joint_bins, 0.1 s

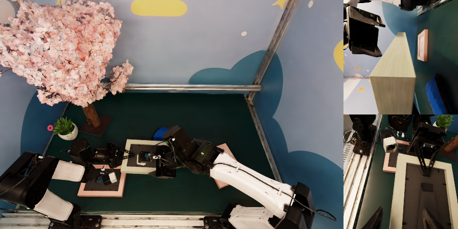R joints 52 69 60 -37 -21 -37, 161 -2 219, 10 73 -67, 98 5 20, 56. L joints -12 90 18 76 79 86, 220 91 174, 0 -100 0, -2 0 -100, 18. Camera -130 -75 868, 64 0 -77, 1 -100 0

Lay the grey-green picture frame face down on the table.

128 131 129 127 126 131 152 128 128 128 128 128 128 0
